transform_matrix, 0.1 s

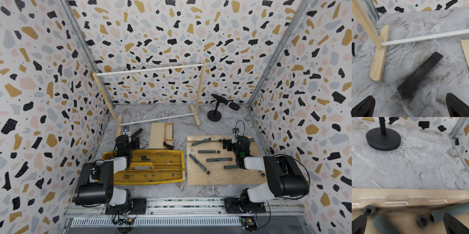R 365 -320 74, 85 -12 -51, -4 -99 16, 94. L 365 346 89, 86 17 -49, 13 -99 -10, 88. Camera -125 66 894, 64 -2 -77, -1 -100 1
right matrix: 0.518 -0.043 0.855 0.365 0.117 -0.986 -0.120 -0.320 0.848 0.162 -0.505 0.074; gripper: 0.094
left matrix: 0.500 0.133 0.856 0.365 -0.022 -0.986 0.166 0.346 0.866 -0.102 -0.490 0.089; gripper: 0.088

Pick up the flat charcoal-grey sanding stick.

right matrix: 0.589 0.079 0.805 0.371 0.114 -0.993 0.014 -0.290 0.800 0.083 -0.594 0.094; gripper: 0.089
left matrix: 0.560 -0.082 0.825 0.374 -0.097 -0.995 -0.033 0.350 0.823 -0.061 -0.565 0.103; gripper: 0.082
